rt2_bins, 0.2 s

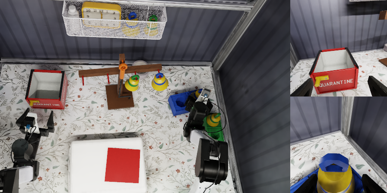R 511 -435 94, 84 -41 -35, -44 -90 0, 75. L 415 289 159, 99 -14 0, -13 -99 -7, 92. Camera 2 -2 1205, 42 -13 -90, -6 -99 12

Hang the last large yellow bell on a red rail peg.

0 129 128 127 127 127 128 46 128 128 128 128 128 128 0
